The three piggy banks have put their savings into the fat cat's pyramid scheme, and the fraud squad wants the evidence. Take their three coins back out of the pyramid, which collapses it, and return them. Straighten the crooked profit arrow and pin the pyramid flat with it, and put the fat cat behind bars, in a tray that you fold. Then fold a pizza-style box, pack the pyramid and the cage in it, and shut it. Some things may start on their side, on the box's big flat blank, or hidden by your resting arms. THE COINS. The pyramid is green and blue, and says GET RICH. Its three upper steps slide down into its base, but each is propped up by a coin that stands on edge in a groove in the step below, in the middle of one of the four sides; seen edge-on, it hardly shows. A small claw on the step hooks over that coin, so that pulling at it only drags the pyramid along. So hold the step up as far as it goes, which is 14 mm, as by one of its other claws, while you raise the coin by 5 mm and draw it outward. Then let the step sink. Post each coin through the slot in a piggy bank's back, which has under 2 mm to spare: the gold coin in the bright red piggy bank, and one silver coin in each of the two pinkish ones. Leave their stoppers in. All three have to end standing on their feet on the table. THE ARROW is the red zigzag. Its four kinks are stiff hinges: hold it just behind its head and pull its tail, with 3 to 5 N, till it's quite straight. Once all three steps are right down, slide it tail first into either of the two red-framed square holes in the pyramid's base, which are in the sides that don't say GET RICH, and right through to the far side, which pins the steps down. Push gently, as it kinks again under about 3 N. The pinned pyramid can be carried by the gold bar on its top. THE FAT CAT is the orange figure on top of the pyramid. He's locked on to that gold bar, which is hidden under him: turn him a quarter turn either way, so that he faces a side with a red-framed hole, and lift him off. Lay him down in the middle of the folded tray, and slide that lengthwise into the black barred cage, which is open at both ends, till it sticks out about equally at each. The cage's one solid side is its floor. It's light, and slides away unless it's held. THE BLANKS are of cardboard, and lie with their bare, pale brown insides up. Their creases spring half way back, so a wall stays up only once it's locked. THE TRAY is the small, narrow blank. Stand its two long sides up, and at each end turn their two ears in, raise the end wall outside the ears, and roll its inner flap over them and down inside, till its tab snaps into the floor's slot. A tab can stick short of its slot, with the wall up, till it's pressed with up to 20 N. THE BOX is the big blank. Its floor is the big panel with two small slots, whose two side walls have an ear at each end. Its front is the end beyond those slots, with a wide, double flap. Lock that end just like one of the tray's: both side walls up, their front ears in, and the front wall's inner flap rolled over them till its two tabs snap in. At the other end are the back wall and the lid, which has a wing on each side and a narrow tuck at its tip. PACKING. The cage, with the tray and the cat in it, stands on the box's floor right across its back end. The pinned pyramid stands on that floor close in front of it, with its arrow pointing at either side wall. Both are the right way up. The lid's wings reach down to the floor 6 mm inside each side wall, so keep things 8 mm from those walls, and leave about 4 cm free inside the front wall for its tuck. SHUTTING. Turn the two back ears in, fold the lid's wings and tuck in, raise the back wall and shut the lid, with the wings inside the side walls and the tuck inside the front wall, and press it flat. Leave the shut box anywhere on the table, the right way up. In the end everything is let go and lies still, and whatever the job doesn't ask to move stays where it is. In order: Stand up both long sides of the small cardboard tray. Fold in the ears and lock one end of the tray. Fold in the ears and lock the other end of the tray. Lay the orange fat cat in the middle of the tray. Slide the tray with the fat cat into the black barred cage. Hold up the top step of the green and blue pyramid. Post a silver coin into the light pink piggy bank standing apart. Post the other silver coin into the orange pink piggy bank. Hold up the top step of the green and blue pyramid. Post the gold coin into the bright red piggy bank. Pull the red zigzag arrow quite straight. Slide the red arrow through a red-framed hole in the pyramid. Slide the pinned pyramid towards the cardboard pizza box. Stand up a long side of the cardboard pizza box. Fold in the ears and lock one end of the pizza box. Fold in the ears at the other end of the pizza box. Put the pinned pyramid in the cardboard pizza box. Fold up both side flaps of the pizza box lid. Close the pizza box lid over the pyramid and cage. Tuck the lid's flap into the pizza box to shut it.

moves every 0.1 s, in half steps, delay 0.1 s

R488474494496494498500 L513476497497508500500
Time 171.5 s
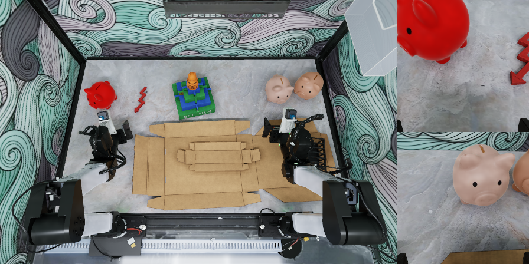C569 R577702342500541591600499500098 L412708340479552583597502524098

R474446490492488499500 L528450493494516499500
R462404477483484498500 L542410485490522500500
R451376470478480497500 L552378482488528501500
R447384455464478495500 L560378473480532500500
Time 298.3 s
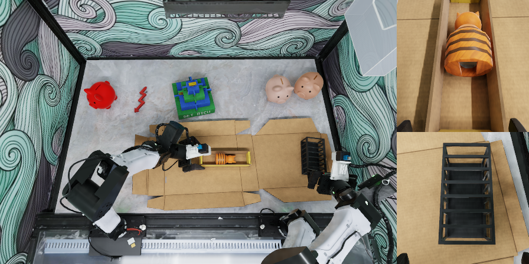C569 R608698288507579561599501487096 L503717308576565501503499400082

L501502489502506496500
L500502490502506496500
L498502491502506496500
L500502490502506496500
L500502490502506496500
L500502490502506496500
L500502490502504496500
L500502490502506496500
L500502490502506496500
L499502493502504496500
L501500492502506496500
L501502492502506496500
L501502492502504496500
L501500492502504496500
L499502493502504496500
L499502493502504496500
L499502493502504496500
R505510514497502500500 L499500493502504496500
R511520524494506499500 L499502493502504496500
R518532546496506498500 L499502493502504496500
R520540555499508498500 L501502492502506496500
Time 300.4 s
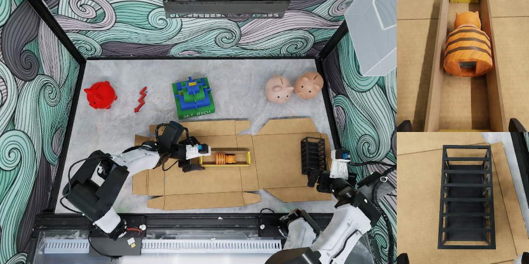C569 R609699291507580560599501488096 L502717308576565501503499400082

R522536548500508497500 L501502492502506496500
R521536537504508495500 L501502492502504496500
R518530526508506494500 L501502492502504496500
R512534519506504495500 L499502493502504496500
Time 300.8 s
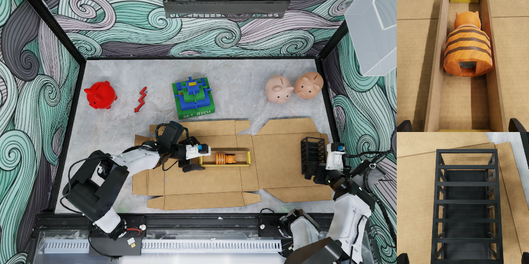C569 R610706297506581559599502487096 L502717308576565501503499400082

R508526514505502496500 L499502493502504496500
R507520512 L499502493502504496500
R505518509 L500502490502504496500
R501524507 L499502493502504496500
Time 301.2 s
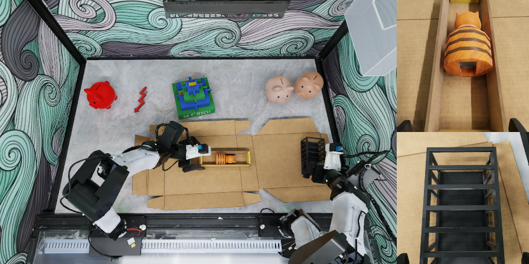C569 R611709298508580560599501486096 L503717308576565501503499400082

R498526504 L499502493502504496500
R498520504 L499500493502504496500
R500518503 L499500493502504496500
R500520503 L499500493502504496500
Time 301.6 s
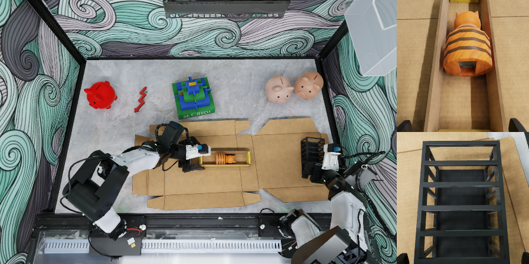C569 R611712298508579560599501486096 L502718308576565501503499400082

R498518501 L499500493502504496500
R497516500 L501500492502506496500
R498508501 L501500492502506496500
R497508500 L501500492502504496500
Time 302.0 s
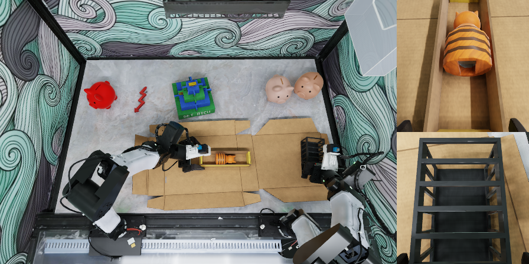C569 R611713299508579561599501486096 L502718308576565501502499400082

R494510499 L499500493502504496500
R494510499 L499500493
R496510498 L501498494
R496510498 L504498495502504496500
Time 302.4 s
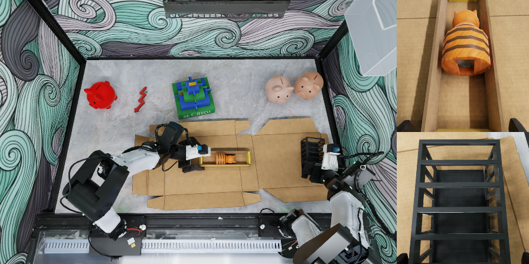C569 R611713299508579561599501486096 L502718307576565501502499400082

R496510498 L502498493502504496500
R496510498 L502498496
R496510498
R496510498
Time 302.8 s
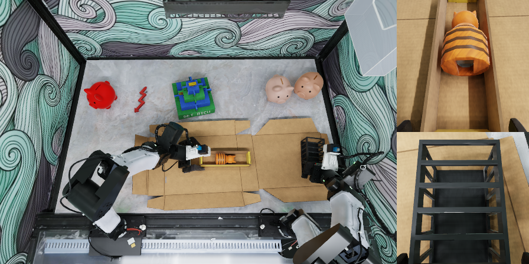C569 R611713299508579561599500486096 L502718307576565501502499400082

R497508500 L500498497
R498504501 L502498496
L500500497
hold
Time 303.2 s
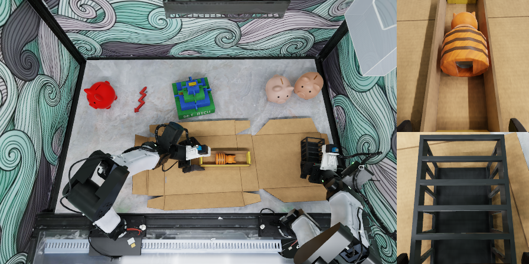C569 R611714299508579560599501486096 L503718307576564501502499400082

hold
L499500496
L501500494
hold
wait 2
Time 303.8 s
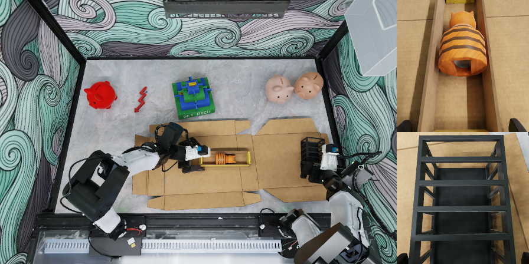C569 R611714299508579560599501486096 L502718307577564500501499400082

R499500498500500500460 L500498500500502500466
R499500498501500502460 L500498500500502500466
R500500500500500500460 L500500500500500500481
R500500500500500500460 L500500500500500500494
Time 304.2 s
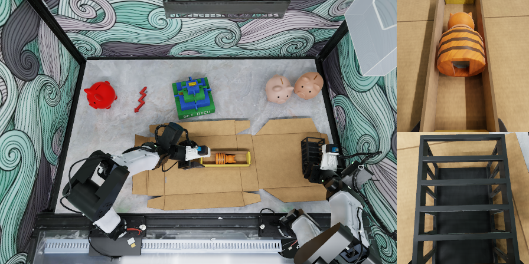C569 R611714299508579560599501486069 L502718307577564500501500400055

R500500500500500500460 L500500500500500500494
R499500498500500500460 L500500500500500500494
R500472500 L495496504497504500504
R502444499503500498490 L491494507496506501500
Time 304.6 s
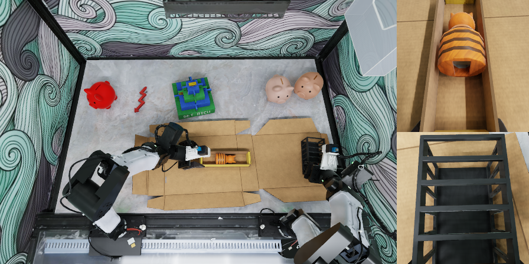C569 R611714299508579560599501486069 L502718307577564500500500400055

R492414499506490498490 L483490511497510500500
R484392502509482498490 L476488518497512500500
R454426496502456506490 L472486519498514497500
R424470483496432511490 L474484518498516497500
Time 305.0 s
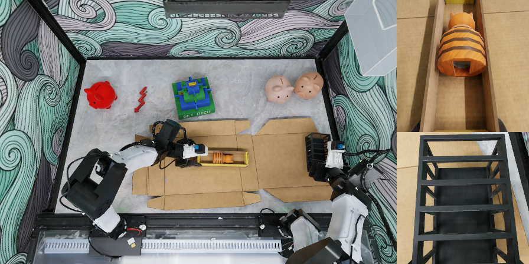C569 R611700300507576564600497492069 L499717309577564497496499400055

R399500475493412511490 L476486511496516495500
R388502476495400506490 L479486506496516495500
R388490480502394503490 L486490501496514495500
R394480484507392499490 L490490500498512497500
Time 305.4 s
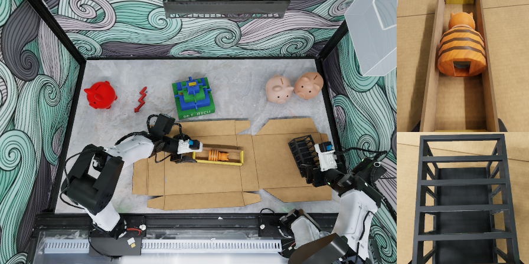C569 R600703297482581556596503527069 L495716311577563493491499400055

R391482481508392501490 L497492500498508497500
R390484476507394502490 L500492500499504496500
R394486474506396505490 L501492502
R399488472505400506490 L500492503
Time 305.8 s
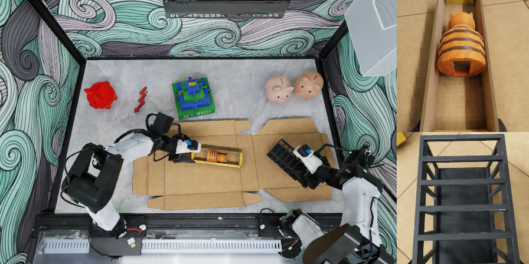C569 R584703295455581537565501576069 L495716311577563490488499401055

R426500477505426506490 L500494503
R450512481503450508490 L500494503
R472524487503474508490 L507494502
R480538488502486509490 L511494501
